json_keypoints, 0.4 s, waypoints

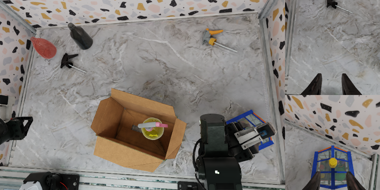R 203 -419 199, 36 -74 -57, -90 -44 0, 44. L 233 324 226, 53 1 -85, 4 -100 1, 33. Camera 146 -210 844, 27 18 -95, 4 -98 -17
{"right": {"points": [160.2, -330.8, 267.3, 232.3, -405.1, 198.6, 174.4, -433.4, 198.7]}, "left": {"points": [169.7, 322.7, 327.9, 233.7, 297.3, 226.2, 231.8, 349.8, 225.4]}}

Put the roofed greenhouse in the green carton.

{"right": {"points": [171.6, -355.6, 249.0, 244.6, -429.1, 180.2, 186.5, -458.2, 180.3]}, "left": {"points": [169.2, 323.3, 328.4, 233.7, 299.9, 226.6, 231.4, 351.8, 226.5]}}
